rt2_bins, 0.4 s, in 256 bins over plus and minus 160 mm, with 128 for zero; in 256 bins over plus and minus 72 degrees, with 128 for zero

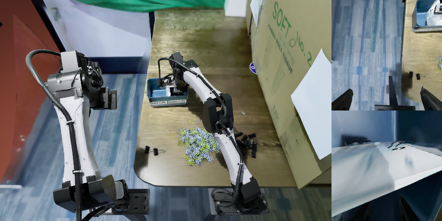R 549 -12 68, 40 3 -92, 92 2 40, 37. L 267 280 321, 48 3 -88, 3 -100 -2, 92. Camera -149 42 866, 57 2 -82, 0 -100 -2

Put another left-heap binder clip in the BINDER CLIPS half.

0 81 178 186 145 124 128 137 128 128 128 128 128 128 0
